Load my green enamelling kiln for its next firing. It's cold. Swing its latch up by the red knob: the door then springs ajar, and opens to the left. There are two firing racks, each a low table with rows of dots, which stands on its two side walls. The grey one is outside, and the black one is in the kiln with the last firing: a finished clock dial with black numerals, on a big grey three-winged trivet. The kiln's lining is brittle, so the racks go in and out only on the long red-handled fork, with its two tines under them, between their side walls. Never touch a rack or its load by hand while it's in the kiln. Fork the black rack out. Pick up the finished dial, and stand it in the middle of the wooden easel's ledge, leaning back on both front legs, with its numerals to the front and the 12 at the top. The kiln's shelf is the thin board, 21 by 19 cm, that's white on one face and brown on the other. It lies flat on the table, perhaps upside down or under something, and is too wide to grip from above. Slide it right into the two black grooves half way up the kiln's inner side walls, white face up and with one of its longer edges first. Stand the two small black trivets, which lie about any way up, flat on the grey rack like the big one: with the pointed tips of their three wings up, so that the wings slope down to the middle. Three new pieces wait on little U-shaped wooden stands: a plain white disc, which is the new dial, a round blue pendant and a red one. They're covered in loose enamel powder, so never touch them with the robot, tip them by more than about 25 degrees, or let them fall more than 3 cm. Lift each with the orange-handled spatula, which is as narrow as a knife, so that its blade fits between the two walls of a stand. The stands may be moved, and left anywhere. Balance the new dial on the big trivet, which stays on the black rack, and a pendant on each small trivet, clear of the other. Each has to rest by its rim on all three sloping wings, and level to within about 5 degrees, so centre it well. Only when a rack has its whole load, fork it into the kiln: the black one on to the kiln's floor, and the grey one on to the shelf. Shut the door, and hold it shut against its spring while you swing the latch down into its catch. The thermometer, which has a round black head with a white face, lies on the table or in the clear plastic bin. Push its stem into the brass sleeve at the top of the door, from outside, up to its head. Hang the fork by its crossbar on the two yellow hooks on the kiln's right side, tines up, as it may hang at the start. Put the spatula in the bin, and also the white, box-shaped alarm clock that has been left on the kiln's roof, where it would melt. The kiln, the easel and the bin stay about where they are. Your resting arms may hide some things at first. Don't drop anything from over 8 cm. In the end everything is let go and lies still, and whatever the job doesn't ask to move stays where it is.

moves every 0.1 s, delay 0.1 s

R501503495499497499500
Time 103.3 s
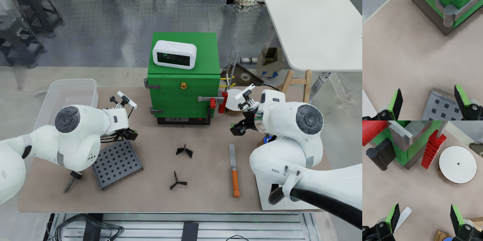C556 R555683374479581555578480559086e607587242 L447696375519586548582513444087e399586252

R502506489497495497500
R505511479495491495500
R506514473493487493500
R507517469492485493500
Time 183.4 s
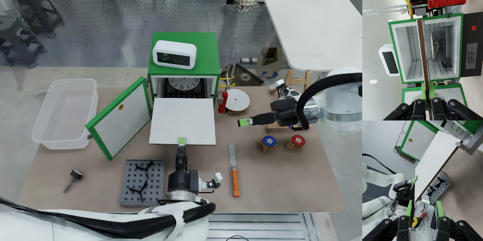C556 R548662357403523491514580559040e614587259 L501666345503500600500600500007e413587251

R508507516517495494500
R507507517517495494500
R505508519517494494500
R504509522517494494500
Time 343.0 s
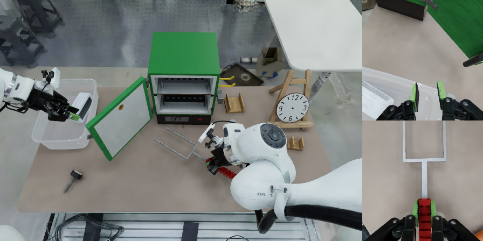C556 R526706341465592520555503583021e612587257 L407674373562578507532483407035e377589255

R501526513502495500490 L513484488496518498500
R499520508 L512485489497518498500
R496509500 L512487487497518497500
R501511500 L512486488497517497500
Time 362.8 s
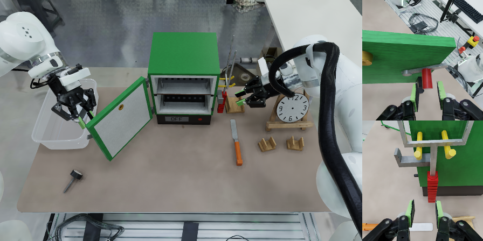C556 R555675391418558504505501600039e594593280 L429657351547566441444471423035e400589278

R512486480498504498500 L505506495
R515487478498505497500 L506507495500501501500
R514484478499505499500 L505507494
R521483476498506499500 L502504496500500500464
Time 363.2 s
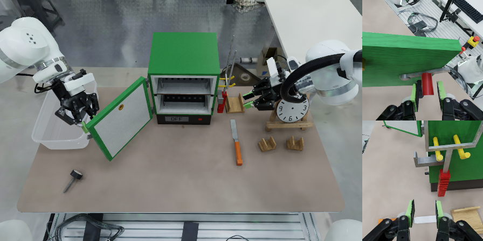C556 R560668383419559508511503599039e618589266 L431660349545566441443470423035e398589276

R521491477496508495500 L500500498500499500464
R515489477497508494500 L500499499500500500468
R521486476497509496500 L504500497500498500477
R527488475496510496500 L507500494500496500480
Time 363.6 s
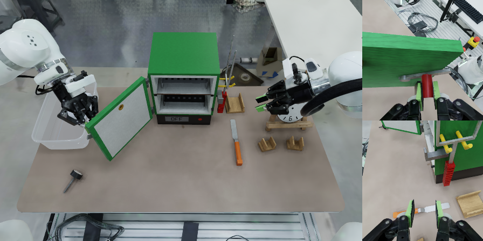C556 R570663374425564514524507597039e634592251 L431660349546566441444470423020e396589274

R524489476496510496500 L509501492501495499480
R523492478496510495500 L513501489502492499480
R527493480496510495500 L518501486501489500490
R527493482496509495500 L520501485501489500490
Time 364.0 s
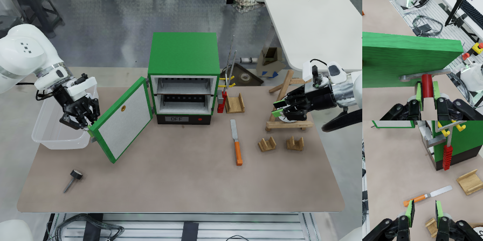C556 R581658366432570521539511591039e637595235 L436660345553566447453470417020e387588267

R528495483496509496500 L521501486502488499490
R530497485496510495500 L523501486502487500490
R528499487496510496500 L523501486502488500490
R528498487496510496500 L525501488501487500490
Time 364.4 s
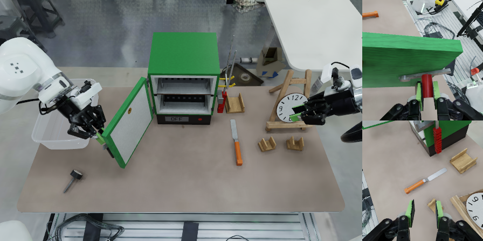C556 R594656360440576526553513584039e634597224 L444660339562567458468472409020e374590254

R530499487496510495500 L529500488501485500490
R523499490497507496500 L524500490502488499490
R514498492498505498500 L526501492502487499490
R511501495497505498500 L531500492500485500490
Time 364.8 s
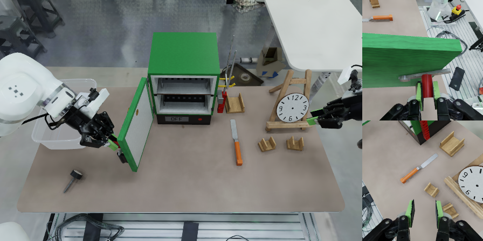C556 R604655357447580529563514576039e631598218 L454660335569566470485472405020e369592244

R508501496498503498500 L524500494501489500490
R502500497 L524500496502488500490
R498500499 L528499497500485500490
R498501499 L524500497502488500490
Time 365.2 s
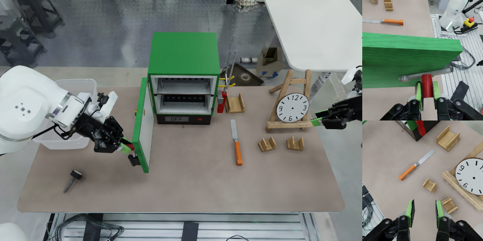C556 R606655356450581530566514574039e629598217 L464660333573566481501471404020e367594238

R498501499 L523500499502489500490
L528499501500486500490
L525499501501488500490
L523500502502488500490
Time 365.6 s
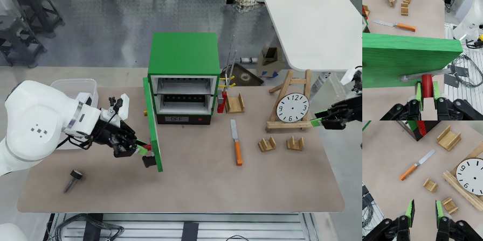C556 R606655355449581529565514574039e630598217 L476660333574567498522473406020e368595233

L526499504500486499490
L524499504501488500490
L524499506501488500490
L527498508500486500490
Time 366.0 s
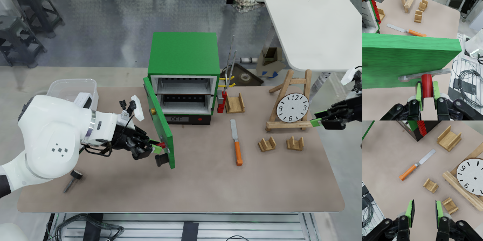C556 R606655355449581529565514574039e630598217 L485660334574566509536471411020e372593233

L524499507502488501490
L523499509502489500490
L525498511499486499490
L523498510501488500490
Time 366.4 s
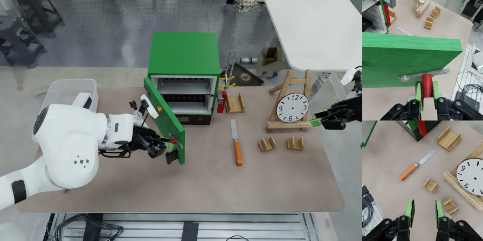C556 R606655355449581529565514574039e630598217 L495660338571566524554471421020e379591235

L523499512501489501490
L523498514500486500490
L520498513501488500490
L521498515501489500490
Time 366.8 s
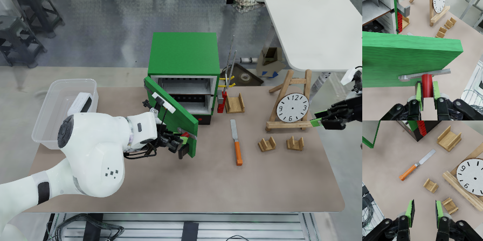C556 R606655355449581529565514574039e630598217 L505660344565566537567472431020e390588239

L521498517500486500490
L518498515501488501490
L518498518501489501490
L518497520500486500490
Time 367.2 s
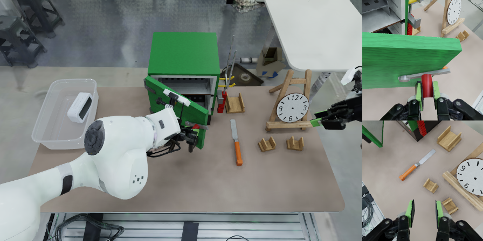C556 R606655355449581529565514574039e630598217 L511660349559567546576472442020e400587241

L516497518502488500490
L516497520502489500490
L514496520501487500490
L513497519501489501490
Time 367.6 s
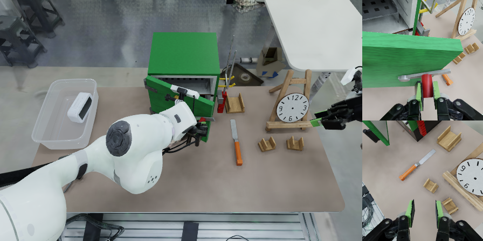C556 R606655355449581529565514574039e630598217 L518660358549567557587471459020e412588242

L507497509501495501490
L508497513501492500490
L512496522502487500490
L512497523502488501490
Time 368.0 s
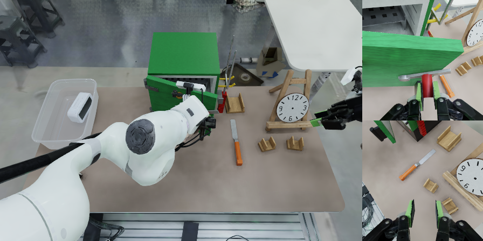C556 R606655355449581529565514574039e630598217 L522660364541567562591471471020e423590242

L508497518502491502490
L506496515501493501490
L506496515501493501490e517507501
L505496512502494500490
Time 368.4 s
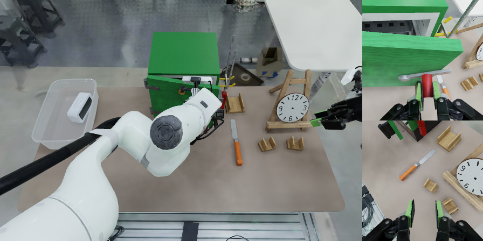C556 R606655355449581529565514574039e630598217 L525660370533567566594472482020e433594241

L504496510502496500490
L503496507502497501490
L503496507501497501490
L503496508501497500490
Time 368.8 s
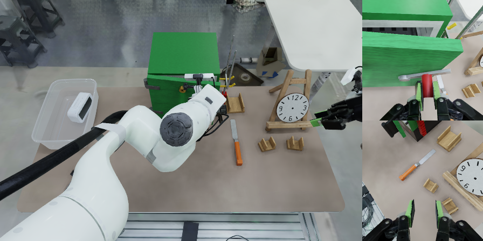C556 R606655355449581529565514574039e630598217 L526660373529567568595472487020e436596242

L504496509502497500490
L504496508502497500490
L503496505
L502496502
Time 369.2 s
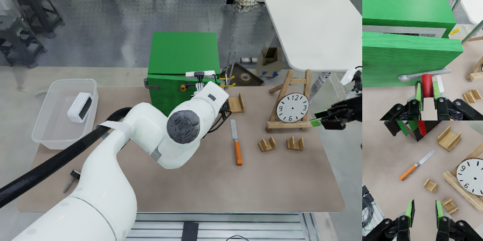C556 R606655355449581529565514574039e630598217 L526660376526567569596472491020e439597242

L502496501
L502496501
L502496501
L502496501
L502496501
L502496501
L502496501
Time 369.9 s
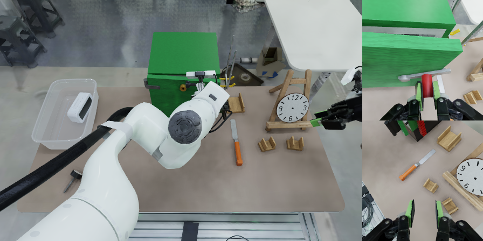C556 R606655355449581529565514574039e630598217 L526660376526567570596472491020e441598242

L502496501
L502496500
L502497500
L502497500
L502497503501499500490
L503497507500497500490
L504498509500495500490
L504499509500495500490
L504500508500496501490
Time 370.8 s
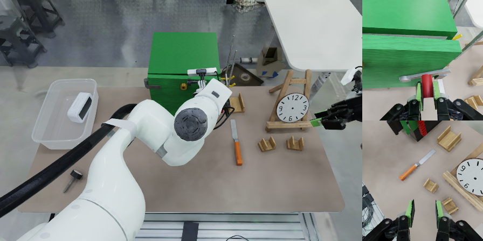C556 R606655355449581529565514574039e630598217 L527659379522566572596473496020e444600242

L503500507500498503490
L503503504500499509490
L503505502500500514490
L503507501500499517490
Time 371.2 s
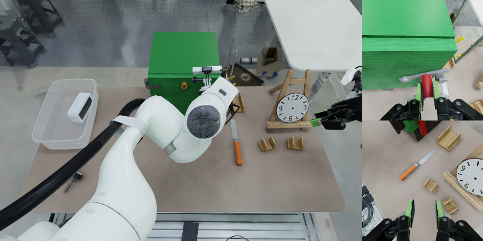C556 R606655355449581529565514575039e630598217 L528660381512568572599485497020e449604242

L503508501500499518490
L502509501500499518490
L501509501499499518490
L501507500499499511490
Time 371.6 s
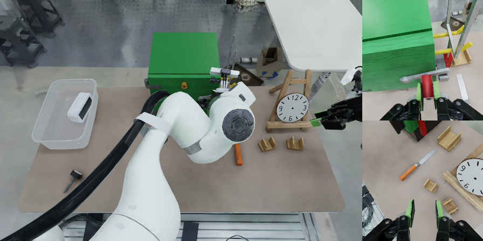C556 R606655355449581529565514575039e630598217 L529662381496568573600509497020e456610242

L500507501499499511490
L499509500500500514490
L499510500499499513490
L499508500499498509490
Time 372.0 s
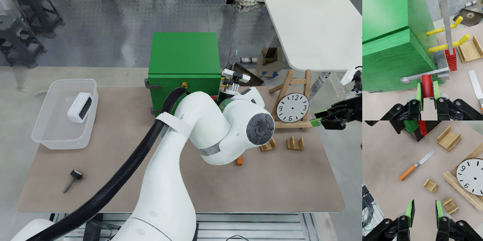C556 R606655355449581529565514575039e630598217 L529664381481565574595530498020e461615244

L498507500498499503490
L498506500
L499506500
L498506500
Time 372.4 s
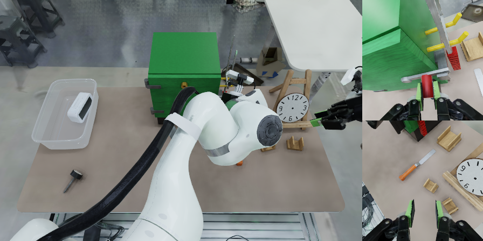C556 R606655355449581529565514575039e630598217 L529664381479564573594533498020e463617244

L498506500
L498506500
L498506500
L498506500
L498506500
L498506500
L498506500
L498506500
L498506500
L498508500
L498509500
L498511500
L497512500
L497512500
L497512500
L497512500
L497512500
L497512500
L497512500
L497512500
L497512500
L497512500
L497512500
L497512500
L497512500
L497512500
L497512501
L497512503
L497512503
L497512503
L497512503
L497512503
L497512503
L497512503
L497512503
L497512503
L497512503
L497512503
L497512503
L497512503
L497512503
L497512502499500502490
L497512502499500505490
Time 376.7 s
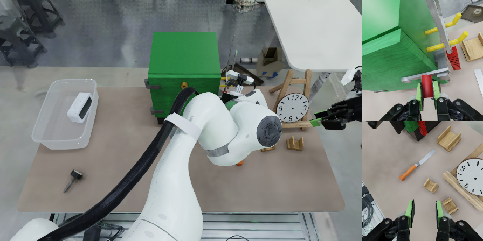C556 R606655355449581529565514575039e630598217 L529664381479564574594534498020e463617244

L497511502499499507490
L497510501498498508490
L497508501498499507490
L497507501499499506490
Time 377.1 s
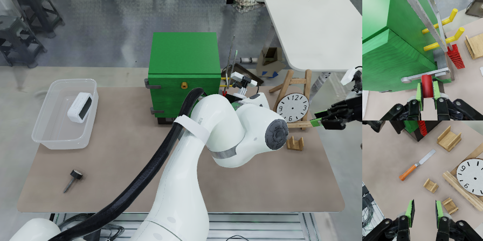C556 R606655355449581529565514575039e630598217 L529665381472561574590544498020e465620245

L497507501
L496507501
L497508501
L497508500
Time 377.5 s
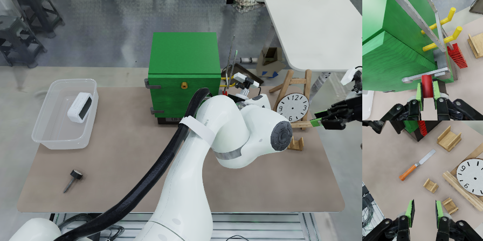C556 R606655355449581529565514575039e630598217 L529665381470560574589546499020e466621246

L497508501
L497508501
L497508501
L496508501
L496508501
L497508501
L497508501
L497508501
L497508501
L499504500
L501500499500500500490
L501500499500500500516
L501500499501500500516
L501500499501500500516
L490510497498497501508
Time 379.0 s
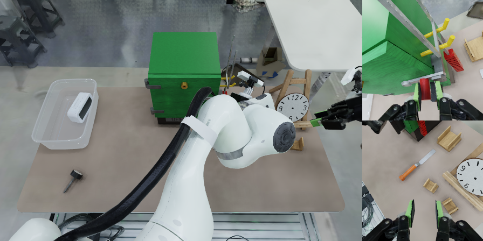C556 R606655355449581529565514575039e630598217 L533662380473558576589545497036e466621246

L486513500497497501500
L489511499497498501500
L494507499
L497504498
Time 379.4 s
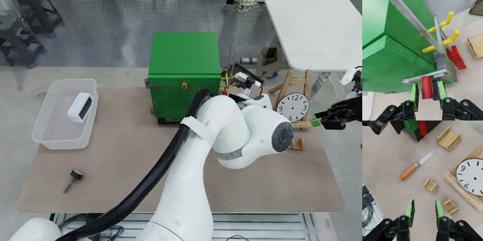C556 R606655355449581529565514575039e630598217 L530664381471559575589546498036e466621245

L497503499
L498502499
hold
L501497495
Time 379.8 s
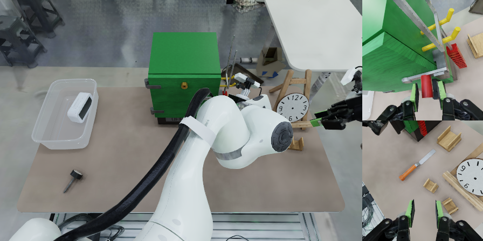C556 R606655355449581529565514575039e630598217 L529665380470560574589546498036e466621245

L503493491
L506487485
L506483482
L505486485
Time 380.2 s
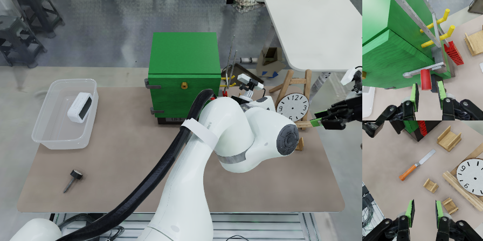C556 R606655355449581529565514575039e630598217 L532661375470560574589546498036e465620243

L503490489
L501496497
L500498500
hold
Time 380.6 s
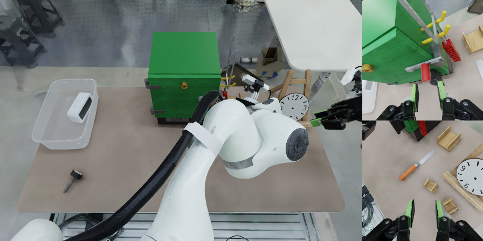C556 R606655355449581529565514575039e630598217 L533658372470560574589546498036e464619242

hold
L504508498499499497500
L509517495498499495500
L515527493496499493500
L516530493495499492500
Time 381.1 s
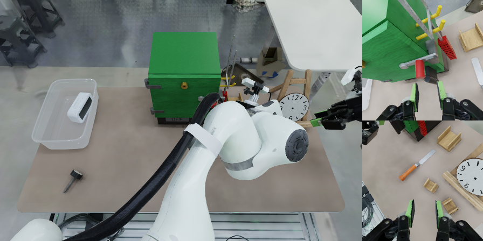C556 R606655355449581529565514575039e630598217 L536665370473564572591540498036e464620242

L517531493495499491500
L517530493495498491500
L517531492495498491500
L517532493495499491500
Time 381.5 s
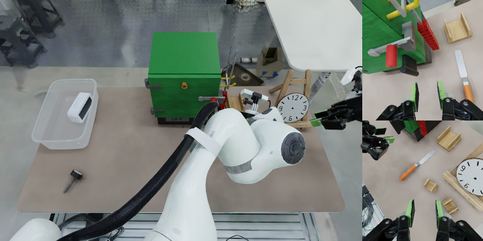C556 R606655355449581529565514575039e630598217 L542677366480573565596528498036e465621244

L512521496497500494500
L511522496496499495500
L515525493495499493500
L518533492495499491500
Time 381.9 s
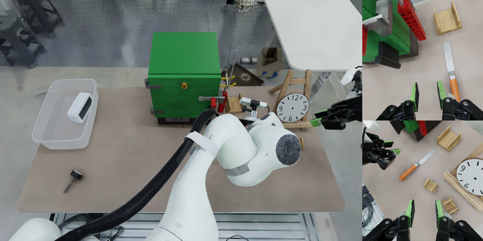C556 R606655355449581529565514575039e630598217 L548688363486579560598519498036e467622245

L512522497497499494500
L510519496497499495500
L511518495497499494500
L511520495497500494500
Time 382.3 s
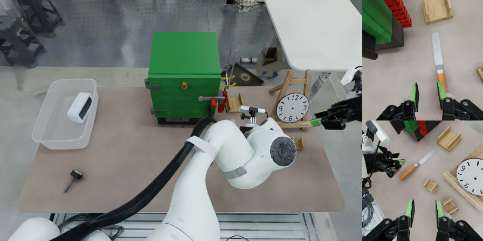C556 R606655355449581529565514575039e630598217 L553697360493583555600509499036e468624247

L508517497498500495500
L507512498498499496500e504507500
L505509499e504507500
L505508499499500499500
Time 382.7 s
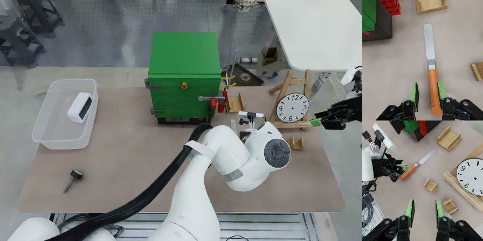C556 R606655355449581529565514575039e630598217 L555702359497585553600504500036e469625247

L505506499499500498500
L504506500
L504507500499500498500
L504508499499500498500
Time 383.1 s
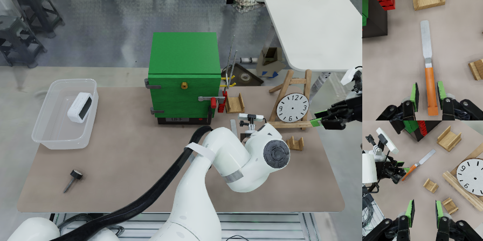C556 R606655355449581529565514575039e630598217 L557705358499586551600502500036e469626247

L504507499499500498500
L502504500
L501502501
hold
